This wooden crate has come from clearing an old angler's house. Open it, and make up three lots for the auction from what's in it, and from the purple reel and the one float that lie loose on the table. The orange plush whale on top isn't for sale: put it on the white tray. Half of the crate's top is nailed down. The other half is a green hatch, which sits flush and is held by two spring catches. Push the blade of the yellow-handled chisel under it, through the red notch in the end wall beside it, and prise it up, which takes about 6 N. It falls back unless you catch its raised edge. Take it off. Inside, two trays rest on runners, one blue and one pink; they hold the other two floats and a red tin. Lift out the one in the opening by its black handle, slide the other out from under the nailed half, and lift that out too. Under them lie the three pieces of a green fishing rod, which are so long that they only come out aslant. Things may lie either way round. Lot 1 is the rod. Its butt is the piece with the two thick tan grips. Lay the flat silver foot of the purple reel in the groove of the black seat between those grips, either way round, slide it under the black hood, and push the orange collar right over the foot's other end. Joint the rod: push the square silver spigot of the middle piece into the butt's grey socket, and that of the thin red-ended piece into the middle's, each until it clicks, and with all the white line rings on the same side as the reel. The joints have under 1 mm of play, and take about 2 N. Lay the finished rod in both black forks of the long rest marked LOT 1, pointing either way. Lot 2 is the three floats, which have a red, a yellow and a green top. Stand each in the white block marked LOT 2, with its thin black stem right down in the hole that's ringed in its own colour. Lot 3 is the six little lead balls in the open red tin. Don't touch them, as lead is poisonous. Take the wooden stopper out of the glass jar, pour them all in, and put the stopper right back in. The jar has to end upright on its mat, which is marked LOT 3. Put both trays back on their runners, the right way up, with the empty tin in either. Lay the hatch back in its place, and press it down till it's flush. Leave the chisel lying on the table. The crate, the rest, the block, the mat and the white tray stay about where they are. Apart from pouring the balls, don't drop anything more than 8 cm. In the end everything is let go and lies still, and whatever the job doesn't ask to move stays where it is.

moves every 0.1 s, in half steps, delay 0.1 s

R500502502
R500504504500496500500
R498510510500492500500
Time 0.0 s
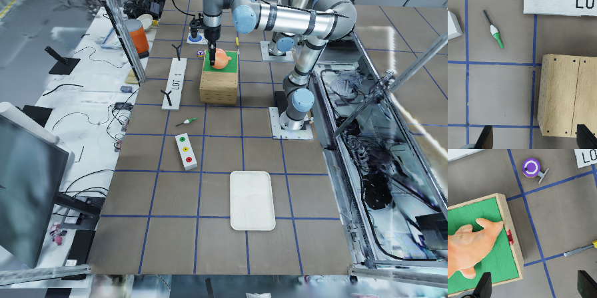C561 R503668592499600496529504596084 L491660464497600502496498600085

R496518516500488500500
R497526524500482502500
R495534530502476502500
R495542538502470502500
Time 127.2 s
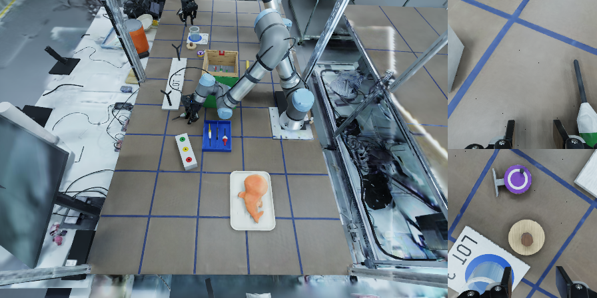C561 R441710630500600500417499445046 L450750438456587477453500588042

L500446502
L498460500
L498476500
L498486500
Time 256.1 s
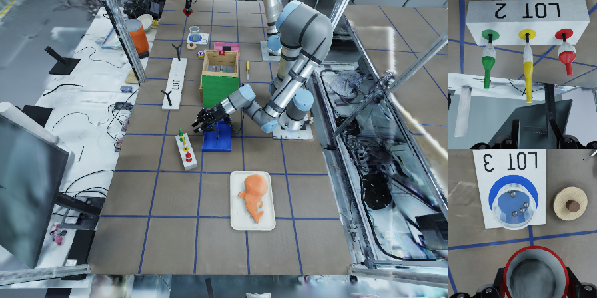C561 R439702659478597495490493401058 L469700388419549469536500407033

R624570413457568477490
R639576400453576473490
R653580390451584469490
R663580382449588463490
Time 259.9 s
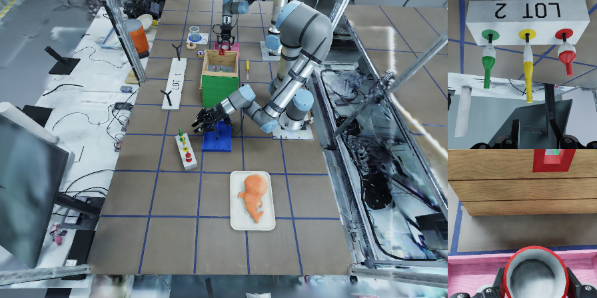C561 R510742604497581441400499505058 L469700388419549469536500407033

R500520500
R500518500
R500516500
R500514500
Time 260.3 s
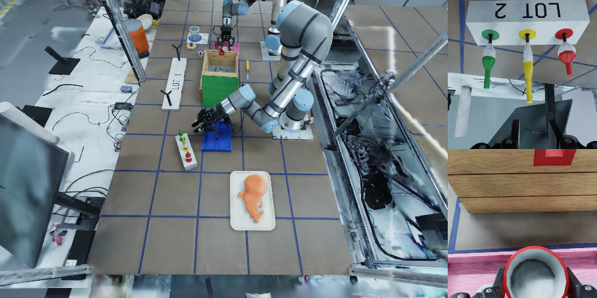C561 R510745604497581441400499505058 L469700388419549469536500407033

R500512498
R500510498
R500510498
R502510498
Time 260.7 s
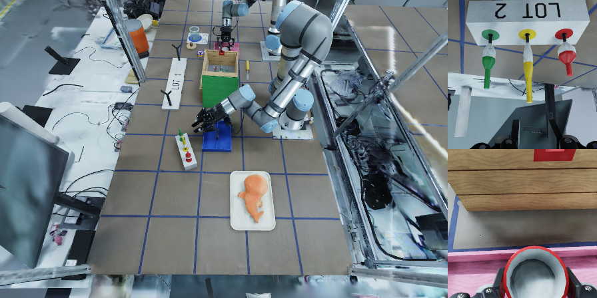C561 R510746604497581441400499505058 L469700388419549469536500407033

R502510498
R502510500
R502508500
R500508500
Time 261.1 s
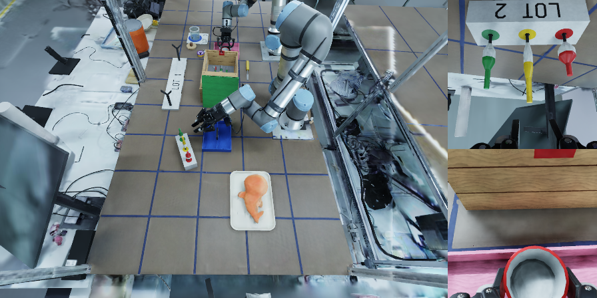C561 R510747604497581441400499505058 L469700388419549469536500407033

R500508500
R500510500
R500510500
R500510500
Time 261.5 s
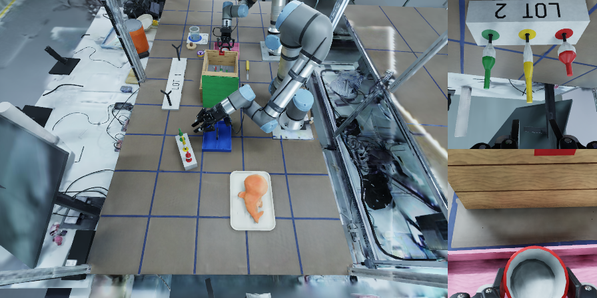C561 R510748604497581441400499505058 L469700388419549469536500407033

R500510500
R500508498
R502506498
R502504498
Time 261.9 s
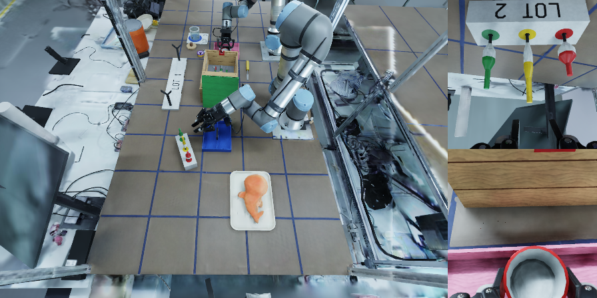C561 R510748604497581441400499505058 L469700388419549469536500407033

hold
hold
R500502500500500498518
R500500500500500498518
